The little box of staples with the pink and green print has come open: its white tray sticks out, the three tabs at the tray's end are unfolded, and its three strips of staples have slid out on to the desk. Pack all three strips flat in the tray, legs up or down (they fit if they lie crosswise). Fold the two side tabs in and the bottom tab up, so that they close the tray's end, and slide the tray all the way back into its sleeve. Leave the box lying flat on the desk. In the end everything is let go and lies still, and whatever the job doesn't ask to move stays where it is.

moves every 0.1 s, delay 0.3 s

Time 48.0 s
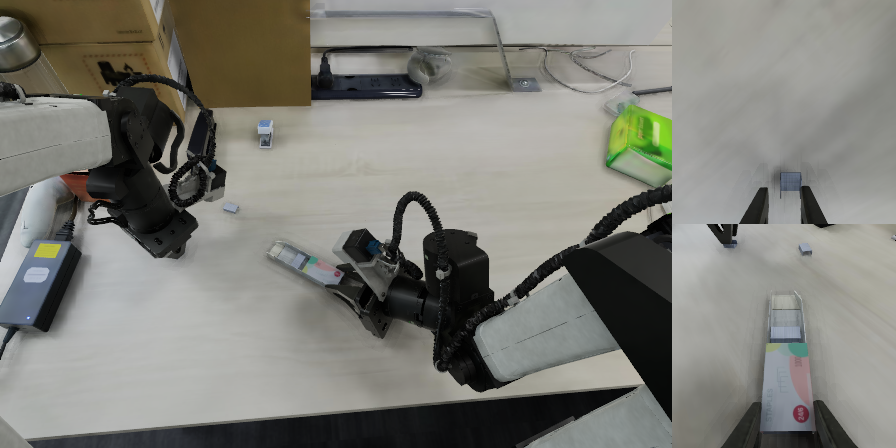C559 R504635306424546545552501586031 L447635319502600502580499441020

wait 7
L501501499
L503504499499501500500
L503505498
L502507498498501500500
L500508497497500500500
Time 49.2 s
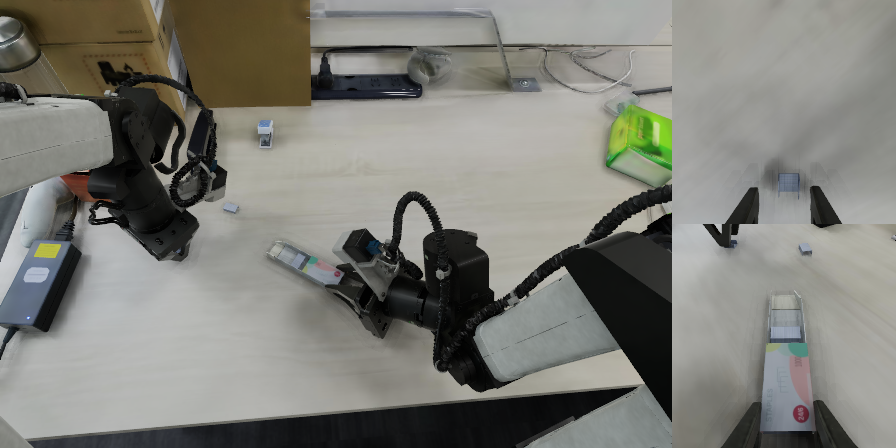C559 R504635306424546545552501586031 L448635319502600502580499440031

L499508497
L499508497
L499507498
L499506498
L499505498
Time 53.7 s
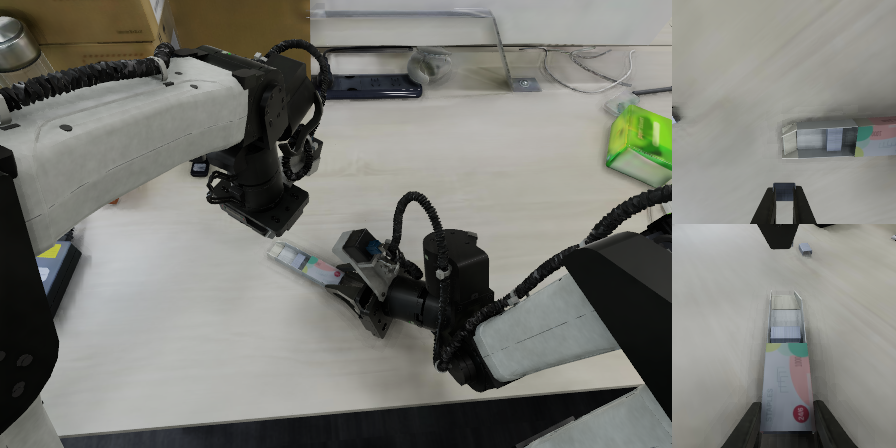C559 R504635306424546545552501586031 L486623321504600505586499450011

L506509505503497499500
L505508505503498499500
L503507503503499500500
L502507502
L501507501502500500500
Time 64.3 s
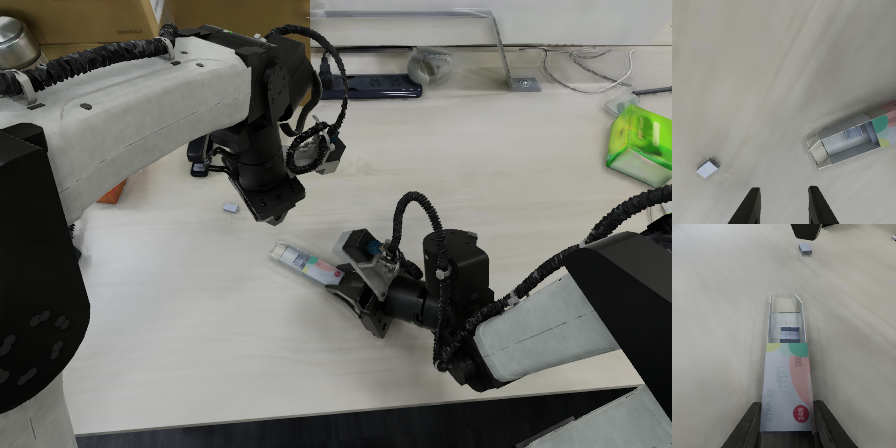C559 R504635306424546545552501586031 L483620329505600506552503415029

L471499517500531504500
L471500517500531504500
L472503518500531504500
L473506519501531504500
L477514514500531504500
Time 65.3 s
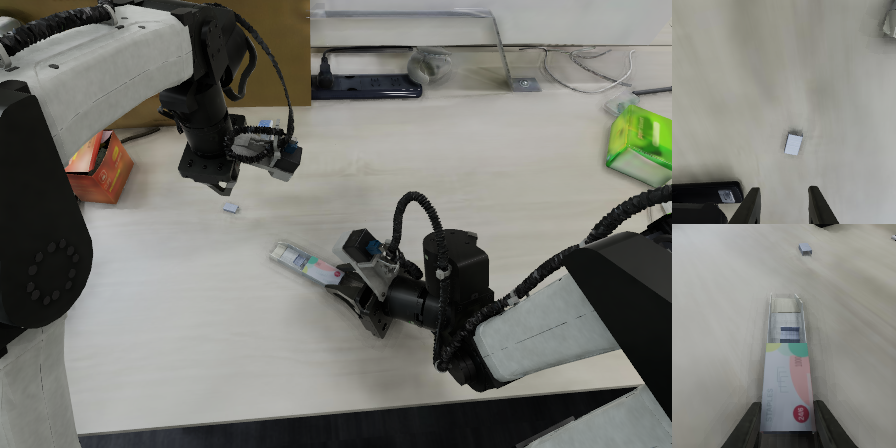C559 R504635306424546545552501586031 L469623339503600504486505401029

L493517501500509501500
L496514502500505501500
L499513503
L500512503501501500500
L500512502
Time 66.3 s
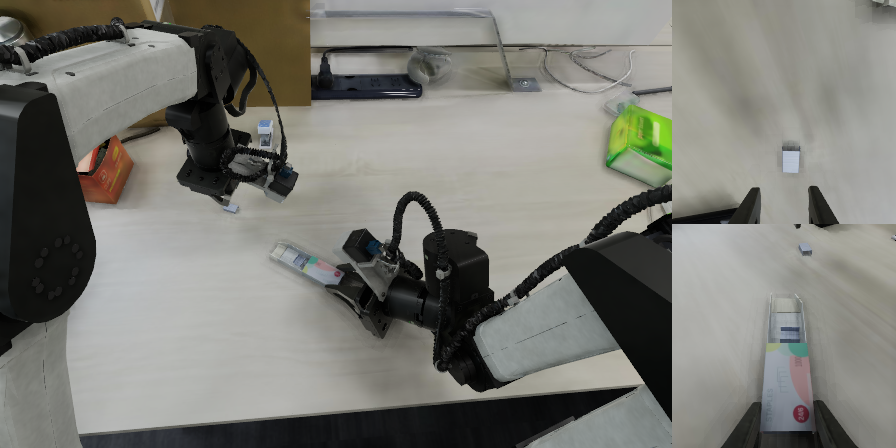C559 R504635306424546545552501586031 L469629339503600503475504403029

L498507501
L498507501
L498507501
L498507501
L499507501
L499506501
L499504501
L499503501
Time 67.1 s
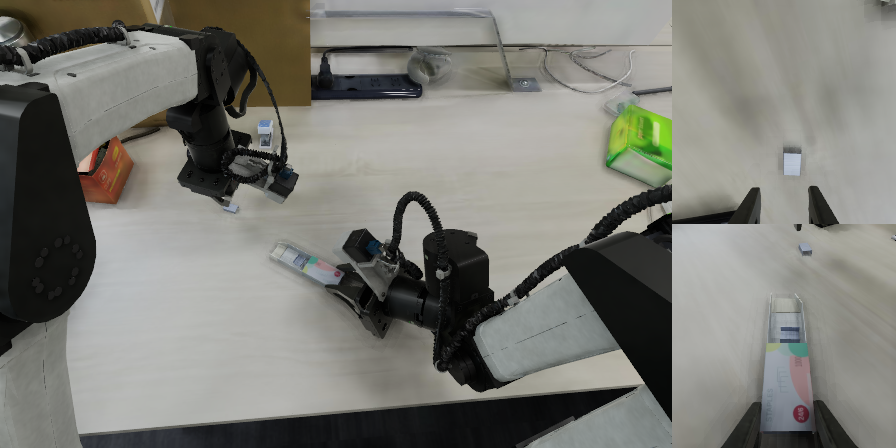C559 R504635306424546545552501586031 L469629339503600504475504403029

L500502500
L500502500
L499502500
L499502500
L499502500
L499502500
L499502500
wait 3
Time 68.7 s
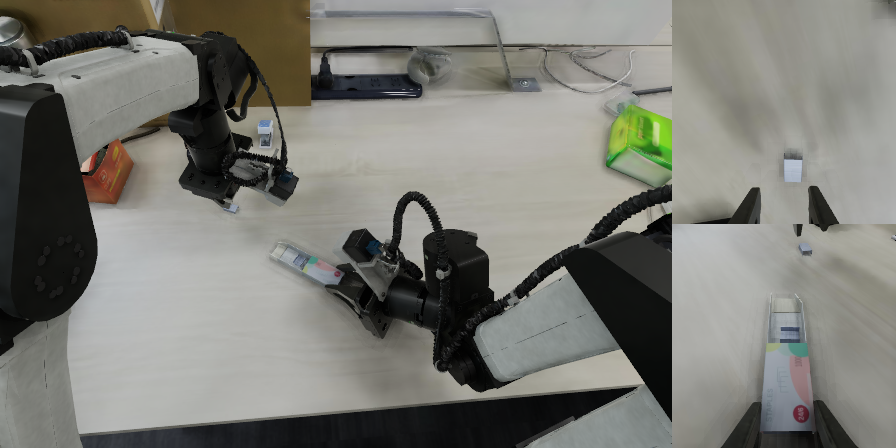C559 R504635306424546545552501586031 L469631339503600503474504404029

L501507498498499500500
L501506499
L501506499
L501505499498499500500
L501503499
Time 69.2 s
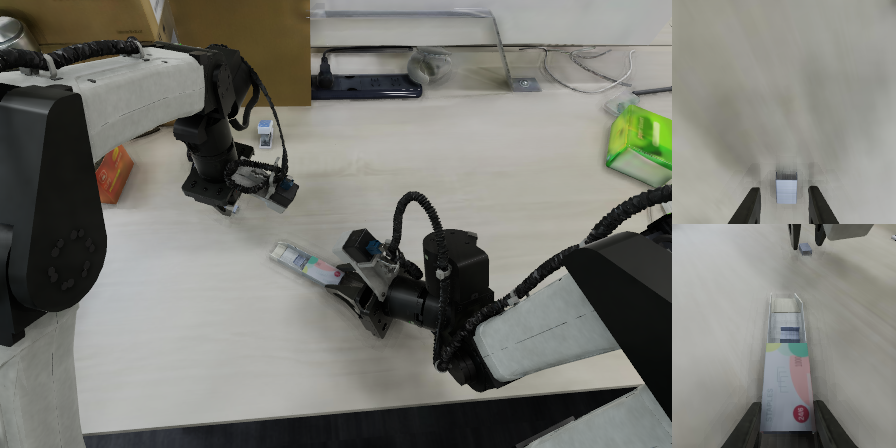C559 R504635306424546545552501586031 L468636338502600500474500403029

hold
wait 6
L501501499499499500495
L501501499499499500495
L501501499499499500492
L501501500499499500492
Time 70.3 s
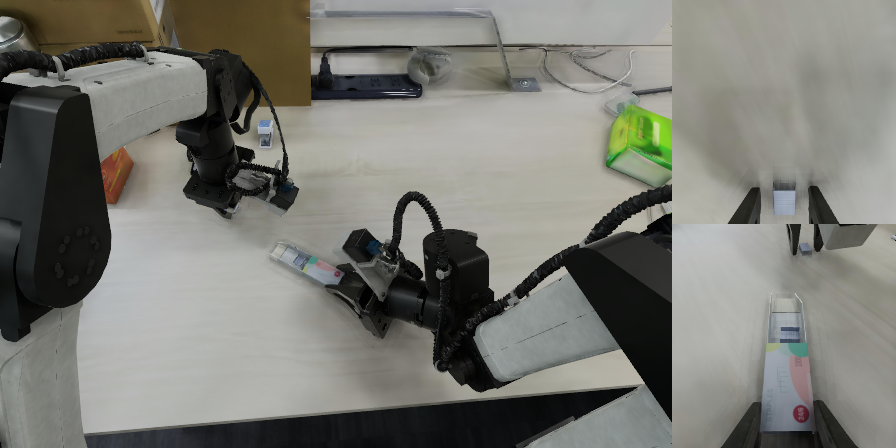C559 R504635306424546545552501586031 L468637338502600499474500403028

L501501500499499500492
L501501500500499500492
L501501500500499500493
L501501500500499500494
L500501500499499500495
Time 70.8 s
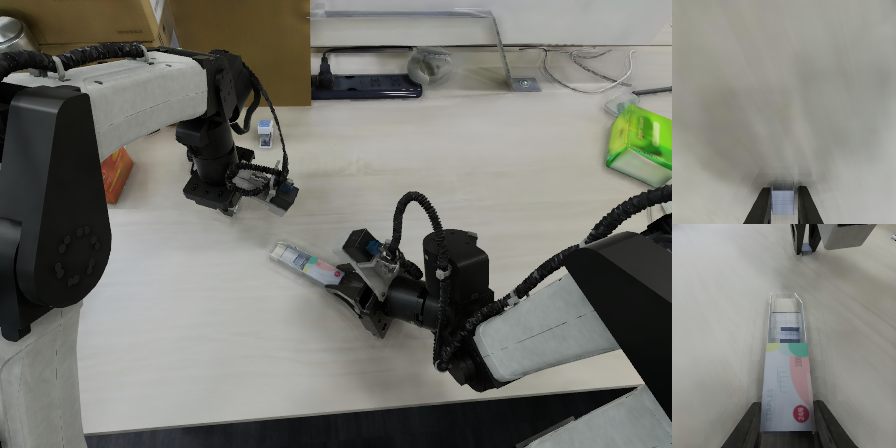C559 R504635306424546545552501586031 L468637337502600499474499403013

L500501500500499500495
L500501500500499500495
L502480504503492499506
L504459508507484498500
L507452505507478497500
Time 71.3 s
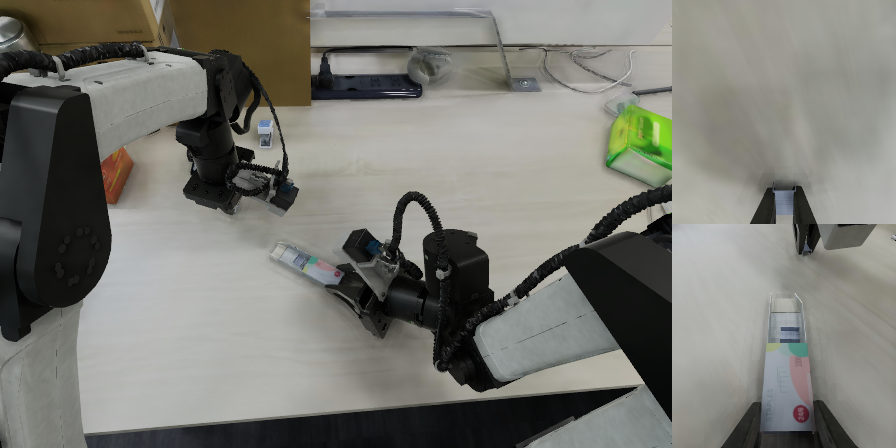C559 R504635306424546545552501586031 L468637337502600499474499403011

L510448499506474497500
L512452488504472497500
L516457481502472497500
L519463477500471497500
L518470472498471498500
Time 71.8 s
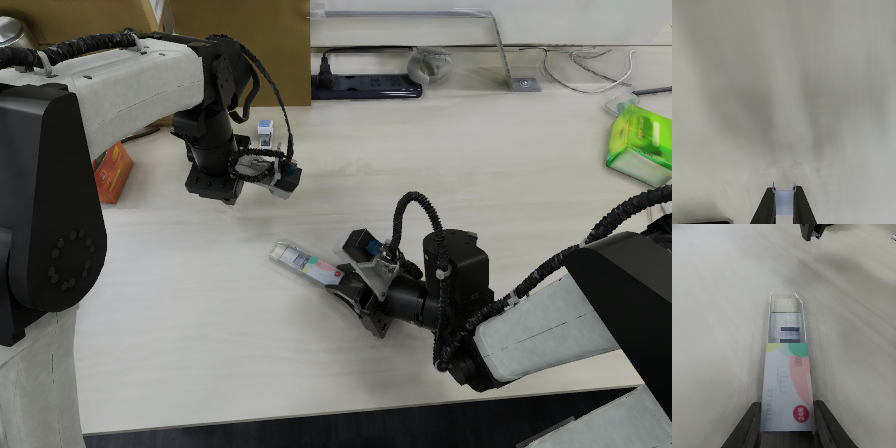C559 R504635306424546545552501586031 L469630339503600503495503400011

L518474471498470498500
L518473473499470497500
L519471477501470497500
L520470480503470496500
L522473480503470496500
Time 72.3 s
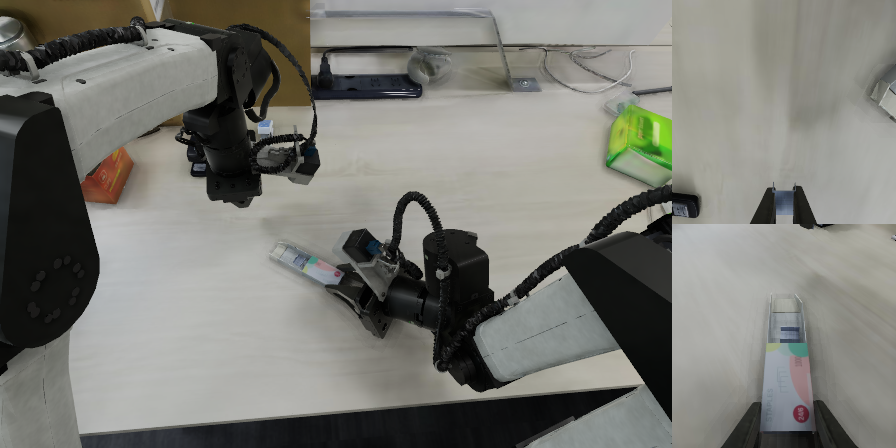C559 R504635306424546545552501586031 L476625333503600502526501403011

L522475481503470496500
L523478481503470495500
L522479481504470495500
L521482482504469495500
L523484486505469495500
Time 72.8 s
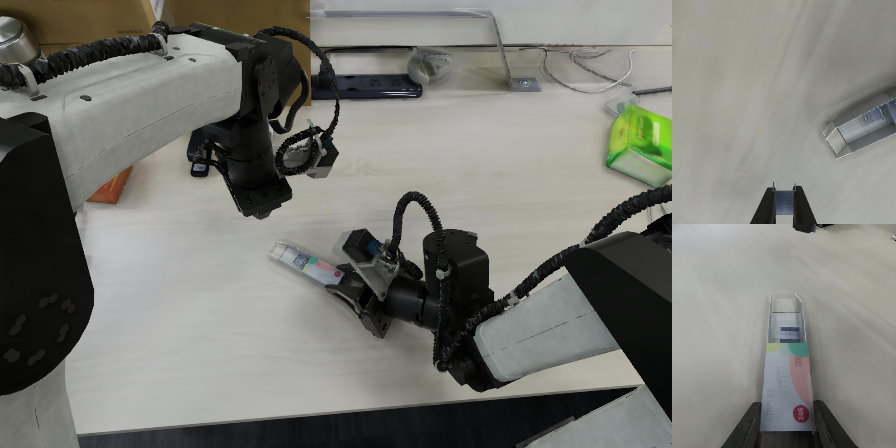C559 R504635306424546545552501586031 L483622326503600503557501418011

L519492492505470495500
L515499496504472496500
L511499500504477496500
L508499503504481497500
L507500503504486497500
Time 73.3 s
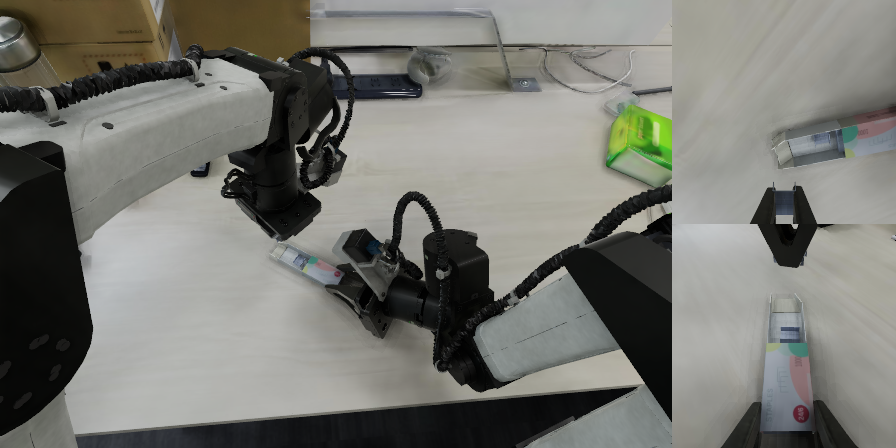C559 R504635306424546545552501586031 L488625320502600502578500437011

L506501502503489498500
L506502502502491498500
L506501502502493498500
L506503502502495499500
L505505501501496499500
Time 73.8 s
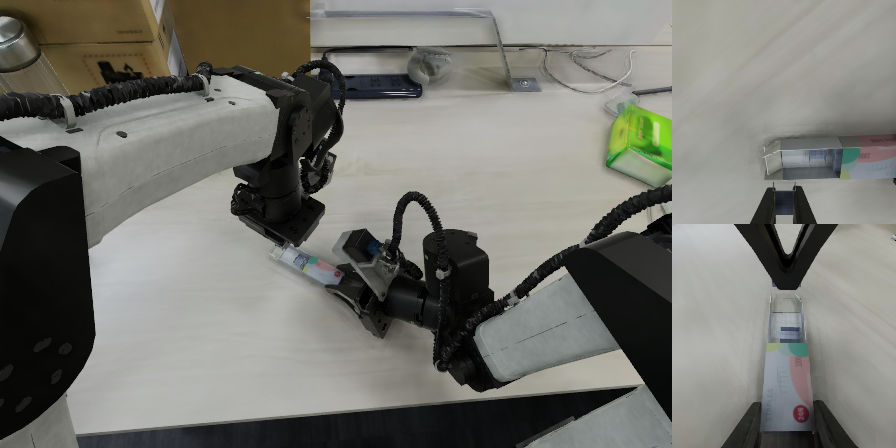C559 R504635306424546545552501586031 L488627319502600503587499451011

L505505501501497499500
L505504501
L505502501502498499500
L506500502502498499500
L506499501
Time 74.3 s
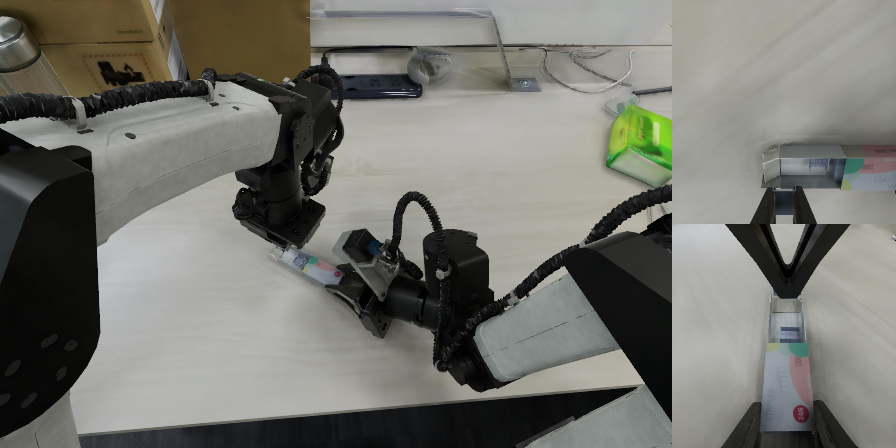C559 R504635306424546545552501586031 L488629319502600503589499454011

L506498501
L505497501
L505497501
L505497501
L505497501
L505497502
L505498501
L504497501
L504497501
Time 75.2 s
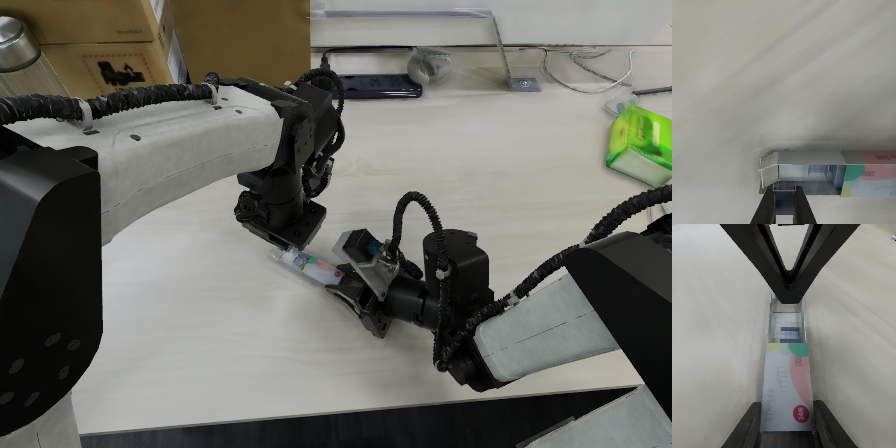C559 R504635306424546545552501586031 L488630319503600503589499454011

L503497501
L503498501
L503498501
L503497501
L503498501
L503497501
L503498501
L503497501
L503498501
L503497501
L503497501
L503497501
L503497501
L503502499500499500500
L503505497499499500500
L503507496498499501500
L503508496
L502508497498499501500
L502506498
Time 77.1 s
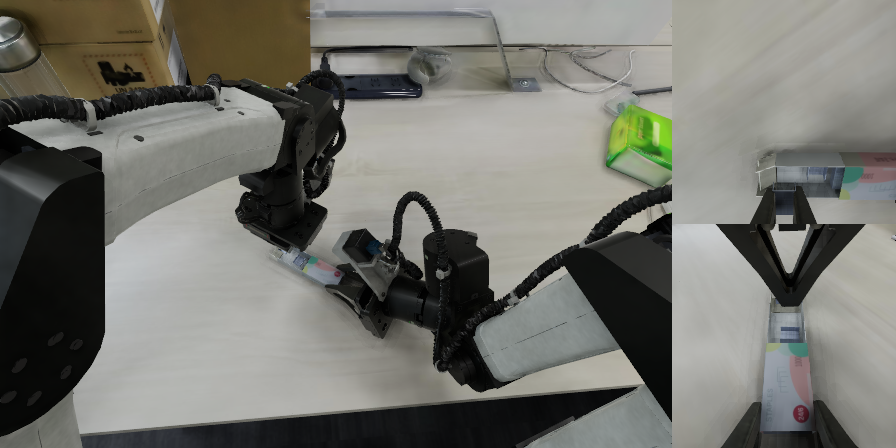C559 R504635306424546545552501586031 L488631319502600503589499454011

L502506498498499501500
L502507498
L502504499
L502501499
L502499499
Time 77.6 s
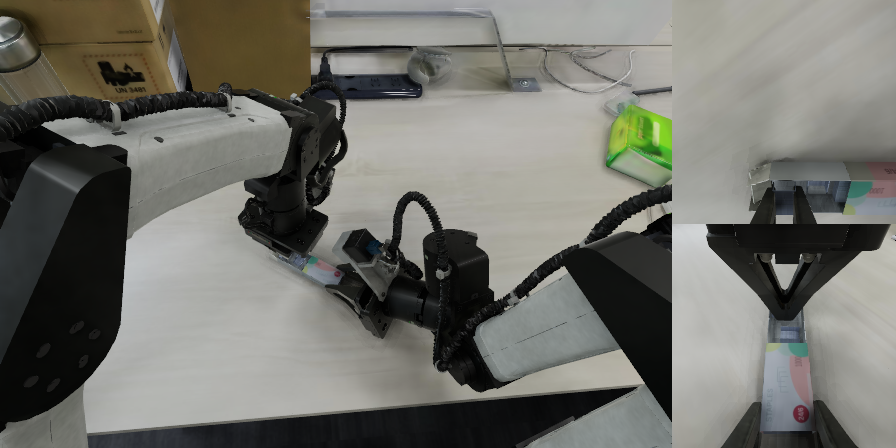C559 R504635306424546545552501586031 L488635318500600499589499454011

L502499499
L502499500
L502499500
L502499500
L502499500
L502498500
L502499500
L502499500
L502499500
L501498500
hold
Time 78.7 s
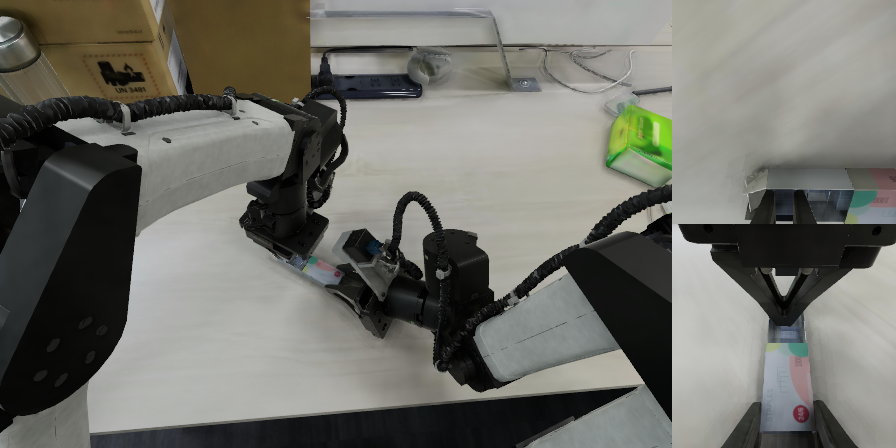C559 R504635306424546545552501586031 L489635318500600499589499455011

hold
hold
L501499500500500500514
L501499500500500500506
hold
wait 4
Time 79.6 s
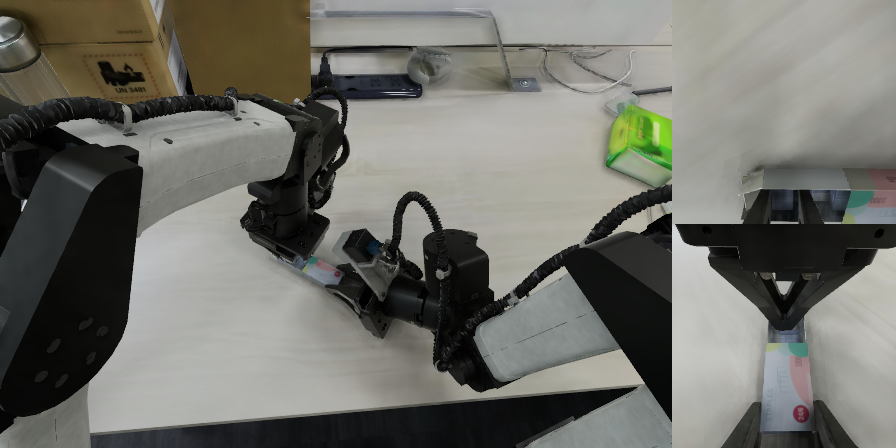C559 R504635306424546545552501586031 L489635318500600499589499455017

L502484504504500498500
L503470507508500496500
L504465507509500495500
L504461508510500494500
L502464508509496494529
L500470508506491495529
L499474509504488495516
L497473510503486495500
L497472507501481493500
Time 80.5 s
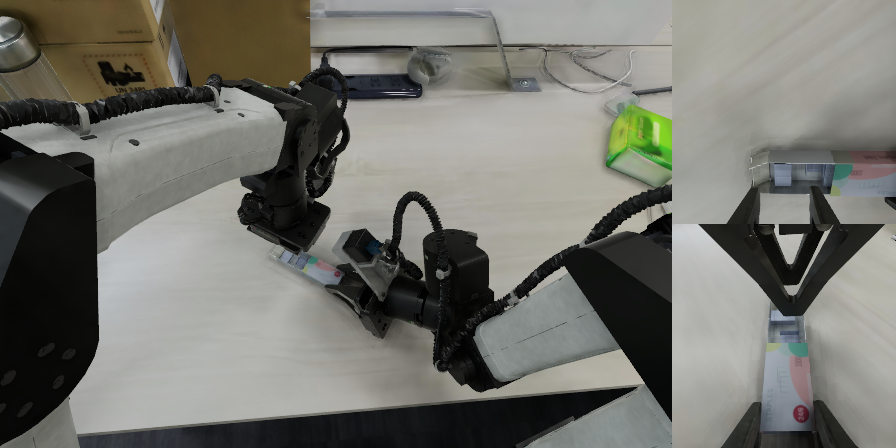C559 R504635306424546545552501586031 L490629319504600506590499457046

L494473505499477492500
L492474503498473492500
L492473502498472492500
L492473502497471491500
L492472502497471491500
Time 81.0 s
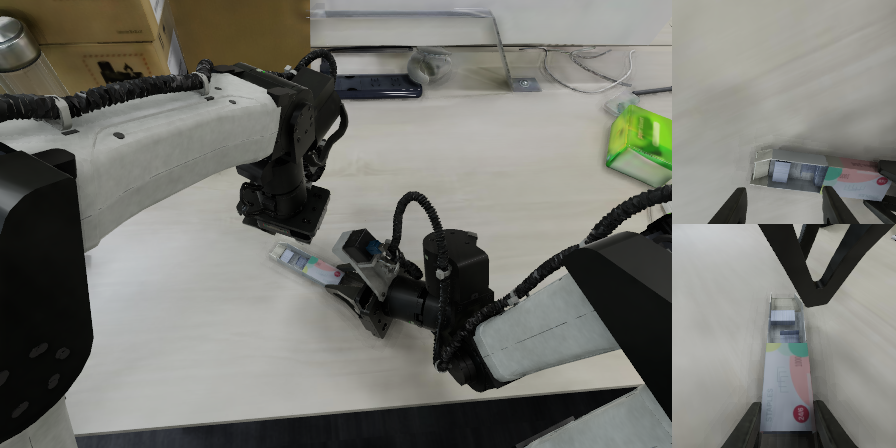C559 R504635306424546545552501586031 L489625321507600506597495477046

L491471503497471491500
L492471503497471491500
L492476502495471492500
L491482502494471493500
L489488502492471494500
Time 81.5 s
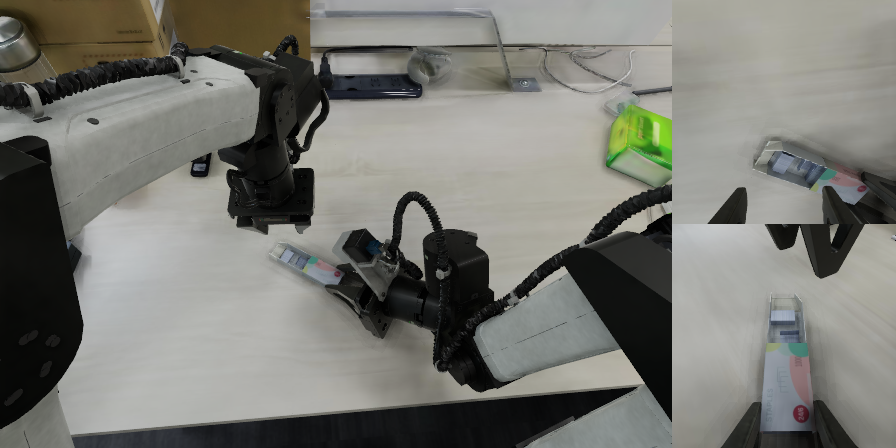C559 R504635306424546545552501586031 L486623322511599504599489510046

L488494501490471495500
L489499500490471495500
L489505499489472495500
L491511496488472495500
L492514494487472496500
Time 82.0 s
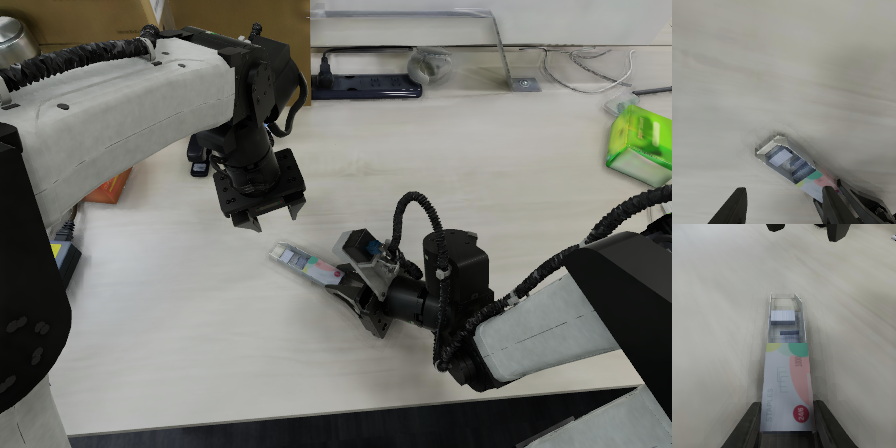C559 R504635306424546545552501586031 L482621322516599501589485543046

L494515494487471496500
L495515495488471496500
L496513497490471497500
L496511499491471498500
L497509501493475499500
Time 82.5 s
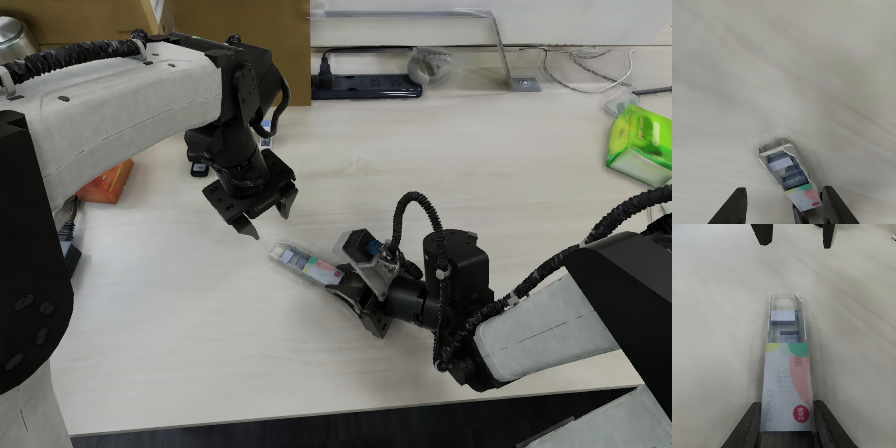C559 R504635306424546545552501586031 L480625320520598495570490571046

L497509501494478499500
L499509500496485499500
L500510499497491499500
L501509499498496499500
L501508499498498498500
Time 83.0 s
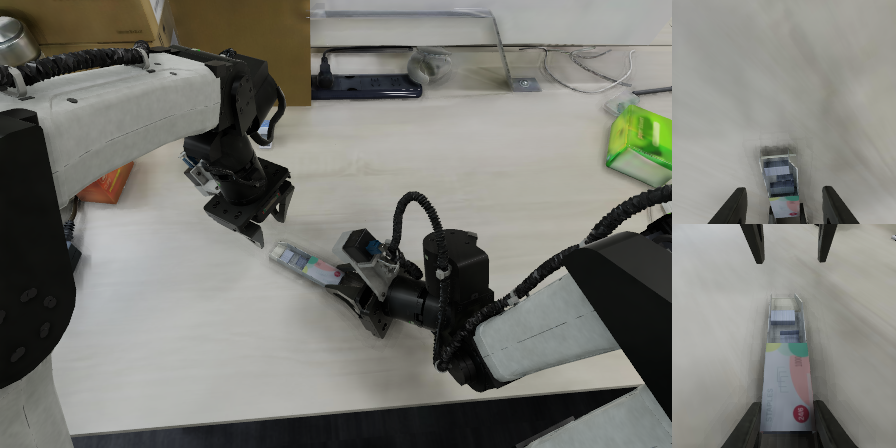C559 R504635306424546545552501586031 L480628319521598494547495588046

L500509499
L499507498
L499506498
L499505498
L499504499
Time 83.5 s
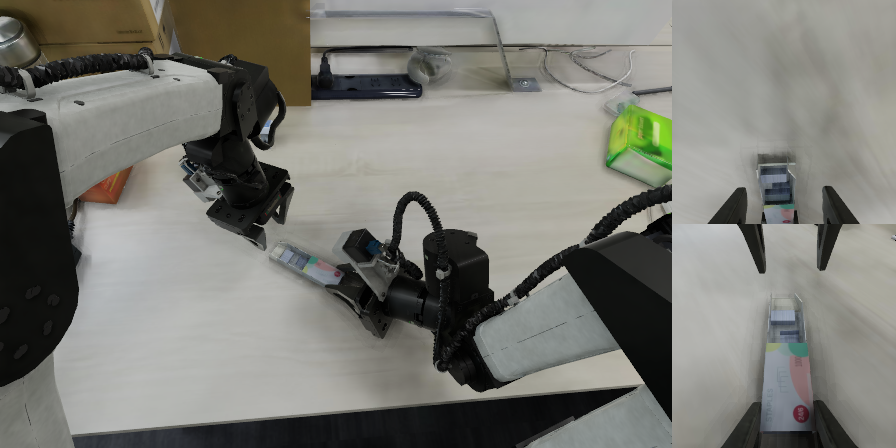C559 R504635306424546545552501586031 L481629319521598494545496589046

L499504498
L499504498
L499504498
L499504498
L499504498
L499504498
L499502499
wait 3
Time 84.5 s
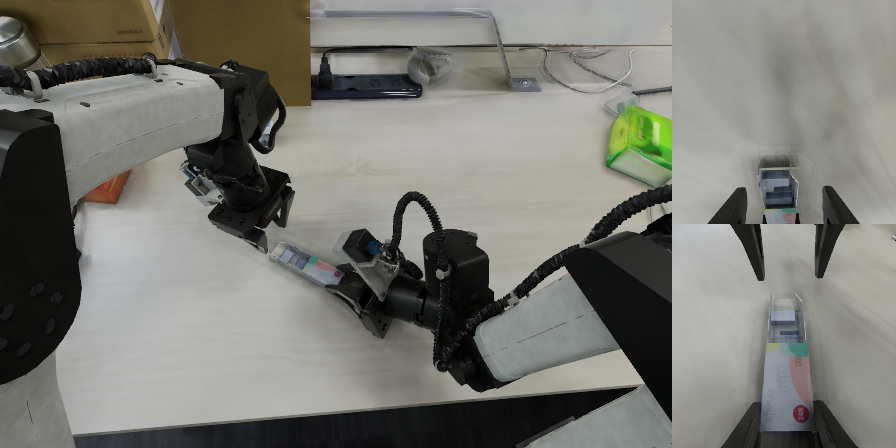C559 R504635306424546545552501586031 L481631318522597493545497589046

L498500501
L498500501
L498500501
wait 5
L500503499499499501500
L500506499498498501500
L499507499497497501500
L499507499498498501500
L499505499
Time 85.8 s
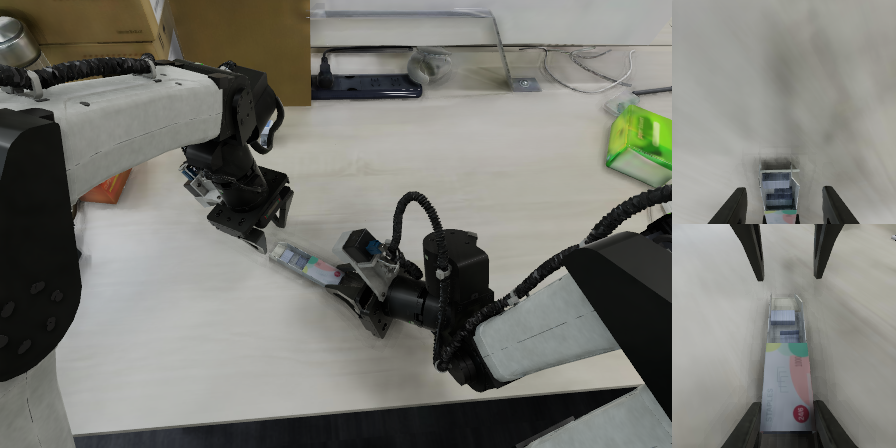C559 R504635306424546545552501586031 L481631318522597492544497590046

L500504499499499500500
L500504499
L500503499
L499502499
hold
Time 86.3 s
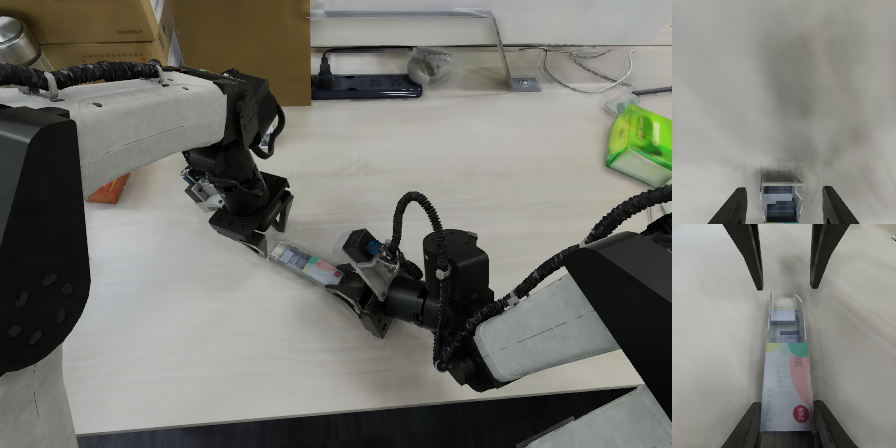C559 R504635306424546545552501586031 L481634318522597490543500590046

hold
hold
L500501499
L500501499
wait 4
L500501499500500500495
L500501500500500500495
L501500500500500500494
L501499501500500500494
L501499501500500500494
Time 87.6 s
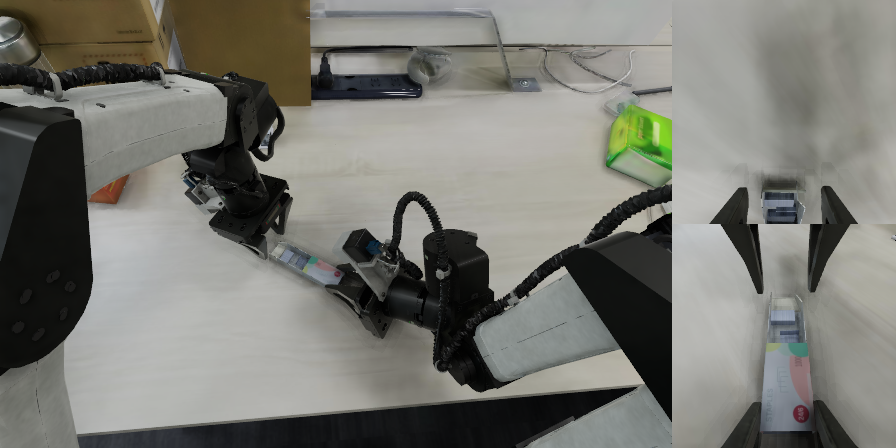C559 R504635306424546545552501586031 L480634317522597489543500590042

L501499501500501500494
L501499501500501500494
L501499501500501500494
L501498501500501500494
L501498501501501500494
